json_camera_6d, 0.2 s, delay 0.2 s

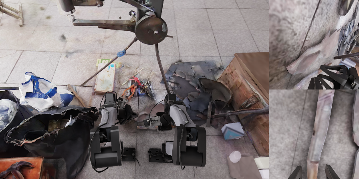R 132 214 939, -29 54 79, -20 -84 50, 37. L 5 148 934, 73 16 67, 57 -68 -46, 0. Camera 933, 0 -52 -86
{"right": {"position": [0.132, 0.214, 0.939], "rotation": [-0.936, 0.012, -0.353, -0.200, -0.842, 0.501], "gripper": 0.037}, "left": {"position": [0.005, 0.148, 0.934], "rotation": [-0.381, -0.717, 0.584, 0.571, -0.679, -0.461], "gripper": 0.000}}

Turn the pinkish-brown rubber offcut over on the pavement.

{"right": {"position": [0.125, 0.165, 0.888], "rotation": [-0.933, -0.145, -0.328, -0.042, -0.865, 0.501], "gripper": 0.038}, "left": {"position": [0.004, 0.149, 0.932], "rotation": [-0.363, -0.736, 0.571, 0.604, -0.652, -0.457], "gripper": 0.040}}
